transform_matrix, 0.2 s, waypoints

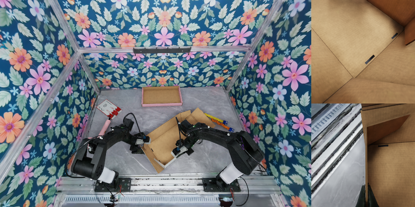R 145 -70 59, -41 52 -75, 79 61 -2, 4. L 210 132 45, -10 -69 -72, -99 14 0, 85. Camera -107 50 910, 61 1 -79, 0 -100 -2
right matrix: -0.446 0.795 -0.412 0.145 0.603 0.607 0.518 -0.070 0.661 -0.017 -0.750 0.059; gripper: 0.004
left matrix: -0.096 -0.991 -0.098 0.210 -0.715 0.137 -0.686 0.132 0.693 0.004 -0.721 0.045; gripper: 0.085

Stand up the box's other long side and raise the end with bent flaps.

right matrix: -0.478 0.785 -0.393 0.150 0.601 0.619 0.505 -0.068 0.640 0.005 -0.768 0.051; gripper: 0.000
left matrix: -0.105 -0.991 -0.078 0.210 -0.765 0.131 -0.631 0.128 0.636 -0.007 -0.772 0.052; gripper: 0.082
